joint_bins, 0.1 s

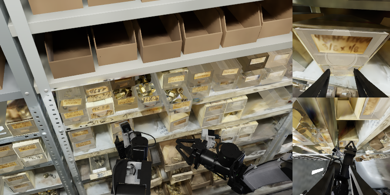R joints 33 87 22 63 -9 89, 322 -1 122, 74 67 -5, -4 -3 -100, 36. L joints -19 107 40 49 -24 -13, 462 173 47, 95 12 -28, 14 -99 7, 58. Camera -183 255 979, 65 -17 -74, -25 -97 0

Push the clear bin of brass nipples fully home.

128 128 128 128 128 128 100 128 128 128 128 128 128 159
